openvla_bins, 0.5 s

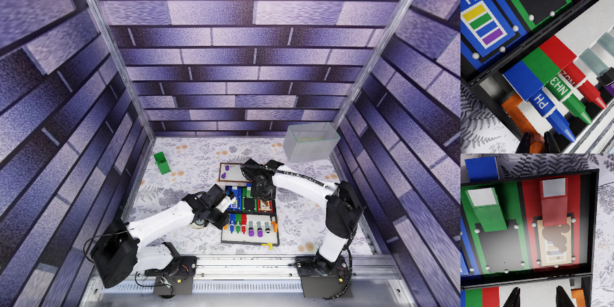R 142 200 848, 5 55 84, 99 10 -13, 30. L -21 292 805, 44 51 73, 72 28 -63, 14. Camera 886, 0 -65 -76

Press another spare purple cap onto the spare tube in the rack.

89 102 161 151 131 149 83 128 128 128 128 128 128 0
